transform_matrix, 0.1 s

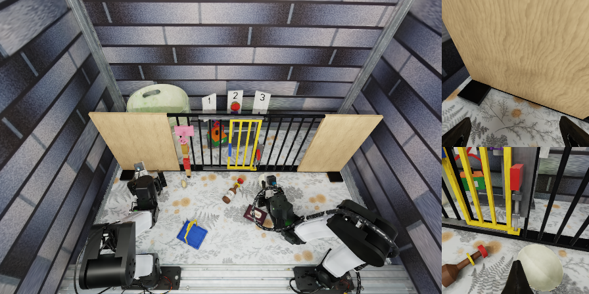R 326 -118 104, 96 17 -23, 18 -98 3, 0. L 359 376 108, 88 33 -35, 37 -93 3, 95. Camera -128 70 886, 64 -1 -77, 0 -100 1
right matrix: 0.218 0.183 0.959 0.326 0.073 -0.983 0.171 -0.118 0.973 0.032 -0.228 0.104; gripper: 0.000
left matrix: 0.316 0.366 0.875 0.359 0.152 -0.930 0.334 0.376 0.936 0.027 -0.350 0.108; gripper: 0.095

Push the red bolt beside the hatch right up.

right matrix: 0.195 0.172 0.966 0.330 0.046 -0.985 0.166 -0.114 0.980 0.012 -0.200 0.114
left matrix: 0.316 0.366 0.875 0.359 0.152 -0.930 0.334 0.376 0.937 0.028 -0.350 0.108
